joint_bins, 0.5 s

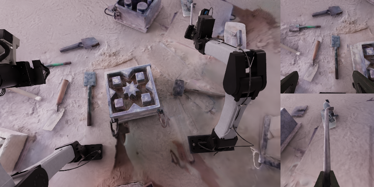R joints 3 130 88 8 7 17, 611 -303 97, 82 -8 -57, -22 -96 -18, 11. L joints 14 78 101 -84 6 10, 278 360 348, 49 1 -87, 3 -100 1, 92. Camera 60 26 773, 28 -2 -96, -7 -100 0

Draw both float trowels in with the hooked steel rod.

131 141 152 118 128 133 0 128 128 128 128 128 128 255
